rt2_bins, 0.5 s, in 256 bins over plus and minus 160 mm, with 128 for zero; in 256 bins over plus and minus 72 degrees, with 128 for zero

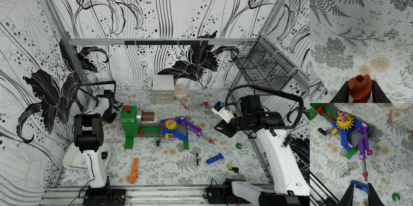R 245 -248 261, 40 37 -84, 65 -76 -3, 24. L 413 363 63, 9 25 -97, -31 -92 -26, 31. Camera -125 60 884, 64 -1 -77, -1 -100 0

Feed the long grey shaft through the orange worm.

0 131 93 48 174 157 139 149 139 118 240 128 91 125 210
